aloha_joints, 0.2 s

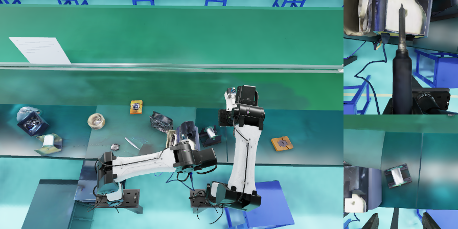R joints -12 75 96 -83 -6 -11, 271 -269 307, 48 1 -88, 1 -100 -1, 51. L joints -78 100 94 -74 -16 -85, 119 -112 187, 32 -13 -94, 10 -98 17, 19. Camera -130 -38 976, 53 0 -85, 0 -100 0
[-1.368, 1.737, 1.644, -1.285, -0.284, -1.478, 0.20, -0.206, 1.312, 1.680, -1.450, -0.099, -0.187, 0.54]

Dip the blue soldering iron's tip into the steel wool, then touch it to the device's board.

[-1.358, 1.731, 1.672, -1.244, -0.299, -1.445, 0.00, -0.206, 1.312, 1.680, -1.450, -0.099, -0.187, 0.53]
